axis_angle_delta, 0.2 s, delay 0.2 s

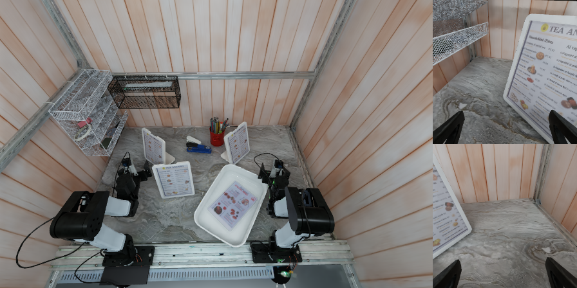R 361 -344 109, 97 -15 -18, -16 -99 -2, 94. L 377 331 126, 97 18 -15, 18 -98 2, 94. Camera -119 -61 883, 63 0 -77, -2 -100 -1

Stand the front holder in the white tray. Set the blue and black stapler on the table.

right position: 2.2 3.9 0.5; rotation: -0.60 0.41 0.68 13.3; gripper: 8.0
left position: -0.1 -2.2 -2.5; rotation: 0.41 0.62 -0.67 21.2; gripper: 7.2
